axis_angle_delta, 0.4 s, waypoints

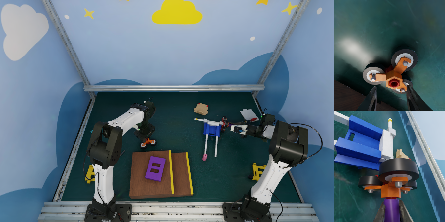R 437 -329 58, 56 73 -39, 69 -16 71, 20. L 355 162 52, 0 0 -100, 76 -65 0, 41. Camera -126 36 892, 63 1 -78, 0 -100 -1

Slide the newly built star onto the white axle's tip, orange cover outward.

right position: 0.0 0.0 0.0; rotation: -0.60 -0.59 0.54 0.1; gripper: 0.0
left position: 0.3 -0.2 -1.7; rotation: 0.53 0.85 -0.08 0.7; gripper: 4.1
